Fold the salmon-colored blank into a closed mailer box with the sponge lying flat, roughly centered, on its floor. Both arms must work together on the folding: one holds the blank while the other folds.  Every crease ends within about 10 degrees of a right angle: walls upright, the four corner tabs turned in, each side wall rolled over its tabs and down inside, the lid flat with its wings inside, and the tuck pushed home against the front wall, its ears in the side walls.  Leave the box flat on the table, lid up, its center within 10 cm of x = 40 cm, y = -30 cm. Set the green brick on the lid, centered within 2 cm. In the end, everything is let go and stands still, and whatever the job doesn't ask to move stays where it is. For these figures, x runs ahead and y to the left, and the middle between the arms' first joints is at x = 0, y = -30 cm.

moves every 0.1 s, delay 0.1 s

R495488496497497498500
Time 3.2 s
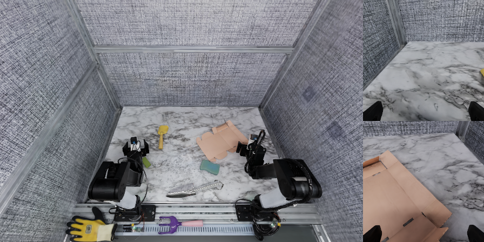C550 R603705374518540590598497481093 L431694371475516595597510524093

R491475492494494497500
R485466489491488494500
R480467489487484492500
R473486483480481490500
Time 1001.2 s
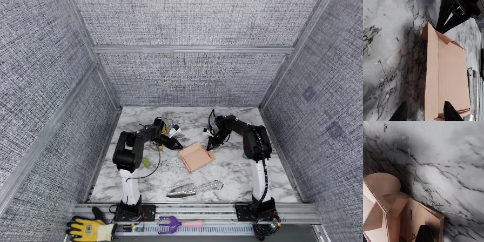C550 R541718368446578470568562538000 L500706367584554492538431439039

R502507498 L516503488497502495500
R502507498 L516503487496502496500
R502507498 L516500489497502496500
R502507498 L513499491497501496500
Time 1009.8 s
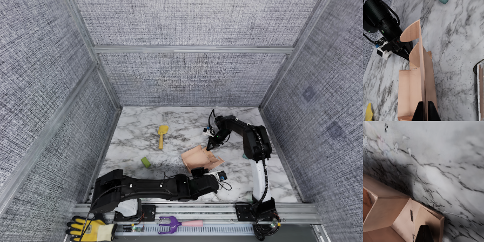C550 R541718367445578470568562538000 L533685320544556570531564430006

R502507498 L493506503517493510500
R502507498 L492506504515494509500
R502507498 L492506503514495508500
R503507498 L492507503513495508500
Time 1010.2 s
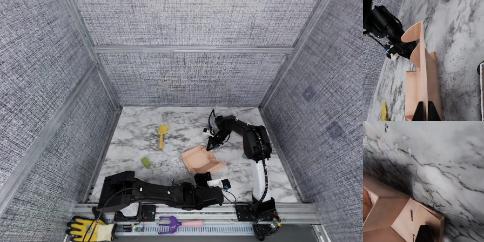C550 R541718367445578470568562538000 L534686319540548578529574440006

R502507499 L492507502512495508500
R502507498 L491506504509495507500
R502507498 L490504506506496506500
R502507498 L489501507505496505509
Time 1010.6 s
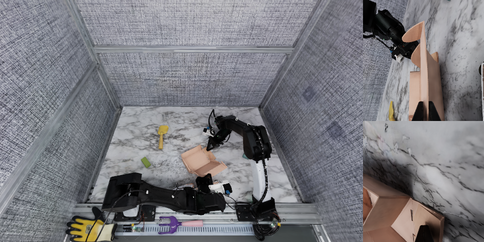C550 R541718367445578470568562538000 L535688317539544581527579445006

R503507498 L489500508504496505509
R502507498 L489499508504496505516
R502507498 L489497509504496504512
R502507499 L489497509504496504517
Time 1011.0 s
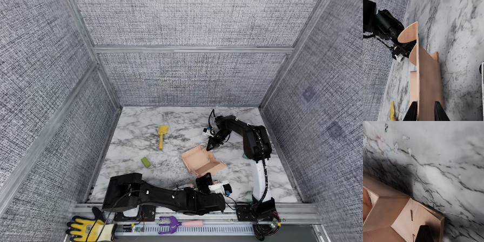C550 R541718367445578470568563538000 L535688317539544581526580445025

R503507498 L488496510504496504511
R502507498 L489495510503496504506
R502507498 L489495509503496503500
R502507498 L489495509503496503500
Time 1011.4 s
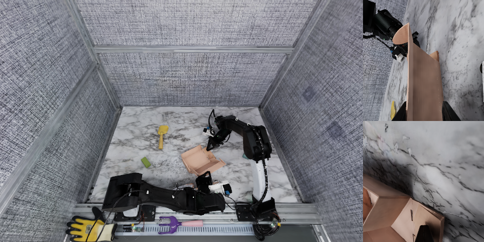C550 R541718367445578470568563538000 L534688318538544582525580446036

R503507498 L490495508503496503500
R502507498 L489495508503496503500
R502507498 L489495508503496503500
R503507498 L491495507503497502500
R502507498 L493495505502497501500
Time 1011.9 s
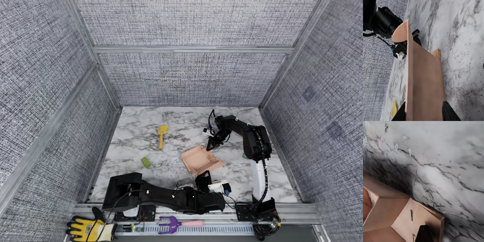C550 R541718367445578470568563538000 L533688319536543583525581447036

R502507498 L495496503
R503507498 L497498501
R503507498
R503507498
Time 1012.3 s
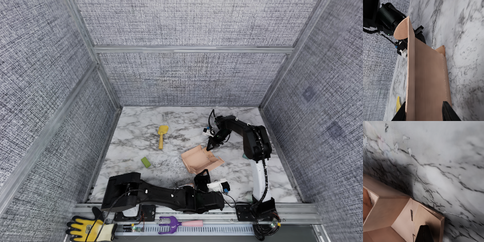C550 R541718367445578470568563538000 L531687320534542584524582449036

R502507498
R502507498
R503507499
R502507498 L504499500496497499500
R502507498 L507500501492494499500
R502507498 L510500501488491500500
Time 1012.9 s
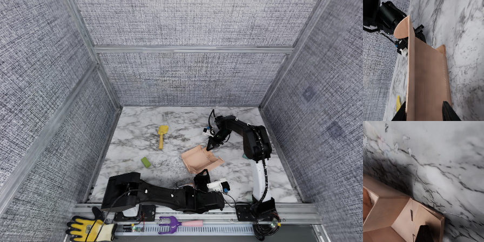C550 R541718367445578470568563538000 L532685320532543584527581448036

R503507498 L511506500486490501500
R503507498 L506515499483490504500
R502507498 L500519499481491506500
R502507498 L498519499480491506500
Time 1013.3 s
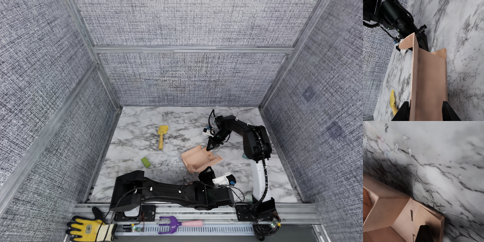C550 R541718367445578470568563538000 L536683322524552582535574442036

R502507498 L498518499479492506500
R502507498 L499519497479493507500
R503507498 L498521496480494508500
R503507499 L497522496481494508500
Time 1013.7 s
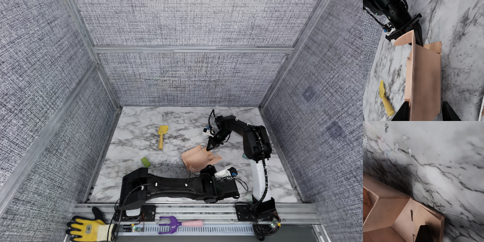C550 R541718367445578470568563538000 L536683323516565574540564435036

R502507498 L497522495481494508500
R502507498 L497521496481495508500
R502507499 L498521496481496507500
R502507498 L497521495482496507500
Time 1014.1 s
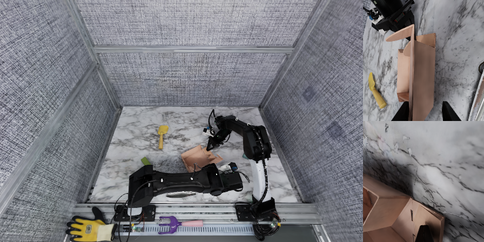C550 R541718367445578470568563538000 L536685325509576565543556429036

R502506499 L497522495482496507500
R503507499 L498525494478496507500
R502507498 L497527494475496507500
R502507498 L497525493479497506500
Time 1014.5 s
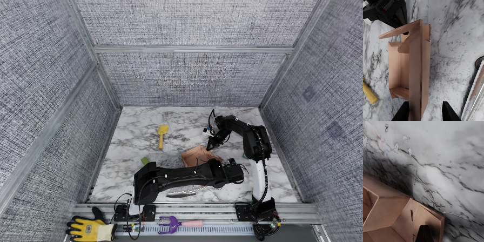C550 R541718367445578470568563538000 L535688326503585553546546424036

R503507499 L496520493484499505488
R503507499 L496517492489501505488
R502507498 L495517494491502505481
R502506498 L493515497492502506488
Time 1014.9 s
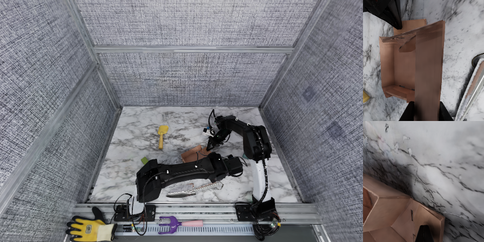C550 R541718367445578470568563538000 L535688327502588547548540422019

R502506499 L492513499492502506482
R502507498 L492512500493503506487
R503506499 L495511498494503505500
R503506498 L495511497495502505500
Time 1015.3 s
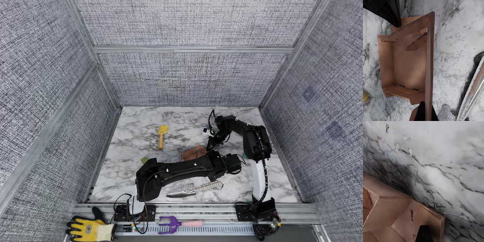C550 R541718367445578470568563538000 L534689328502590544547538421002

R503506498 L495510497496501505500
R503506498 L495510497496501505500
R503506498 L495510498496501504499
R503506498 L495510497496501505499
R503506498 L495510497496501505499
R503506498 L496509498497501504499
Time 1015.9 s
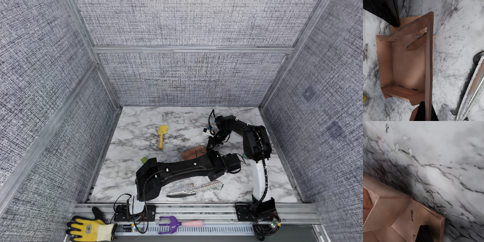C550 R541718367445578470568563538000 L534689328502590543547537420002

R503506498 L496509498497501504499
R503506498 L496507498498501504499
R503506498 L496506499499500503499
R503506498 L495503500500500503499
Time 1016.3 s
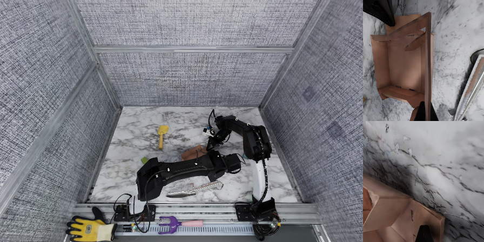C550 R541718367445578470568563538000 L534691327501591541546535419002

R503506498 L495501501
R503506498 L495500501
R503506498 L495500501
R503506498 L495500501
R503506498 L495500501
R503506498 L495500501
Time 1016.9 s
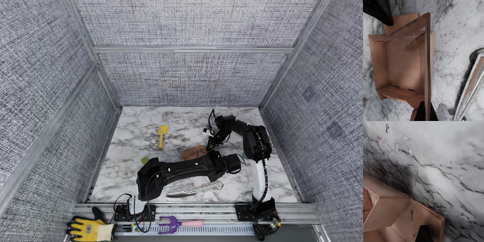C550 R541718367445578470568563538000 L534691327501591540546535418002

R503506498 L496500501
R503506498499499497500 L496500501
R503506498499499497500 L497500501
R503506499499499497500 L497500501
R503506499499499497500 L497500501
R503506499499499497500 L497500501
R503506499499499497500 L498500501
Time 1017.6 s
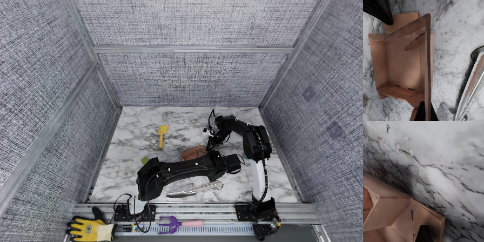C550 R541718367444577470567564538000 L533692327500592540545536418002

R503506499499499497500 L498500501
R504506499499499497500 L498500501
R504506499499499497500
R504506499499499497500
R504506499499499497500
R504506499499500496500
R504506499499500496500
R504506499499500496500
R504506499499500496500
R504506499499500496500 L501500499500500500514
R504506499499500496500 L502501498500500500512
R504506499499500496500 L506501495499501498522
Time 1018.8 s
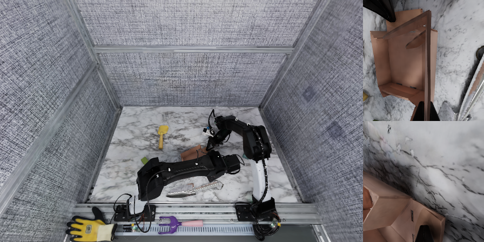C550 R540718367444577470567564538000 L528692328491590542544542420014

R504506499499500496500 L522501491498503492513
R504506499499500496500 L529500491497504489507
R504506499499500496500 L531500491497505488500
R504506499499500496500 L531503492496505487500
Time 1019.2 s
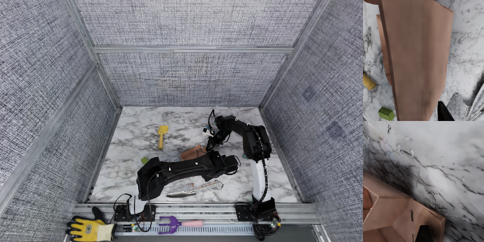C550 R540718367444577470567564538000 L525692329487589543544544422026

R504506499499500496500 L532506492495506486500
R504506499499500496500 L532508493492506484500
R504506499499500496500 L534508493490505481500
R504506499499500496500 L537506493488505479500
